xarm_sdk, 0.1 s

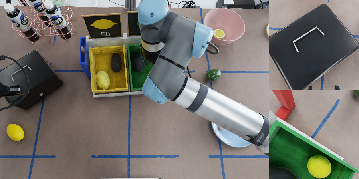R 543 -104 140, -5 -13 -99, -82 -56 12, 71. L 426 408 178, 25 2 -97, 9 -100 0, 41. Camera 229 -12 786, 33 -2 -95, -1 -100 2
right.set_servo_cartesian([542.7, -103.6, 140.4, 173.3, -4.3, -55.2])
right.set_gripper_position(684)
left.set_servo_cartesian([426.2, 407.9, 178.3, 179.9, -14.2, 4.9])
left.set_gripper_position(394)

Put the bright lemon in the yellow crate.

right.set_servo_cartesian([545.4, -113.0, 86.2, 171.2, -3.8, -67.3])
right.set_gripper_position(690)
left.set_servo_cartesian([426.3, 407.8, 178.4, 179.9, -14.3, 4.9])
left.set_gripper_position(386)
